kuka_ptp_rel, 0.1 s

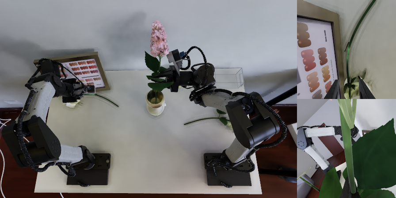R joints 26 105 47 72 -65 47, 304 6 244, -2 99 10, 83 7 -55, 0. L joints 16 91 61 -51 14 103, 306 354 90, 22 -19 -96, -98 -5 -21, 32. Camera -4 -2 910, 32 4 -95, 0 -100 -4

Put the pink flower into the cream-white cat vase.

R: PTP_REL {A1 -0.01, A2 -0.08, A3 -0.04, A4 -0.05, A5 0.00, A6 -0.11}
L: GRIP(30.9)
